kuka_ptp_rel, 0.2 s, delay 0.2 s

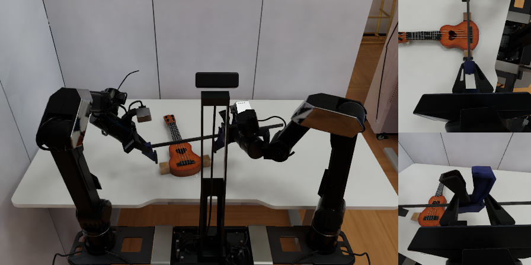R joints 64 93 -29 -47 -46 13, 266 -69 156, 94 27 -23, 27 -96 -1, 52. L joints -8 80 -48 36 -37 60, 201 197 110, 17 -64 -75, -97 -25 -1, 21. Camera -661 37 822, 80 0 -60, 0 -100 0

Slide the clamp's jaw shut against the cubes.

R: PTP_REL {A1 0.38, A2 0.19, A3 -0.14, A4 -0.03, A5 0.96, A6 0.02}
R: GRIP(12.1)
L: PTP_REL {A1 -0.19, A2 -0.10, A3 0.49, A4 -0.84, A5 -0.64, A6 0.06}
L: GRIP(0.0)
